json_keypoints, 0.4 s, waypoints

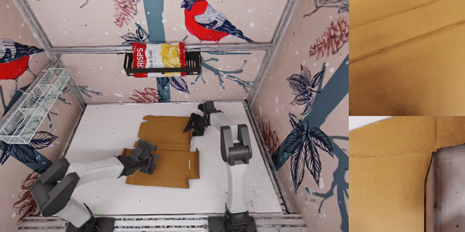R 458 -142 41, 30 59 -75, -7 -77 -64, 54. L 267 78 15, 55 -26 -79, -43 -90 1, 60. Camera -127 -76 887, 65 1 -76, 0 -100 -2
{"right": {"points": [422.1, -213.6, 130.1, 461.0, -113.9, 64.4, 455.4, -170.9, 16.8]}, "left": {"points": [201.1, 109.6, 110.7, 249.6, 41.7, 15.7, 283.8, 114.1, 15.2]}}

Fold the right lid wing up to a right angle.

{"right": {"points": [422.9, -211.0, 143.0, 465.0, -112.6, 77.4, 458.8, -169.4, 30.1]}, "left": {"points": [197.4, 112.8, 107.0, 243.0, 46.2, 9.7, 277.7, 118.1, 9.4]}}
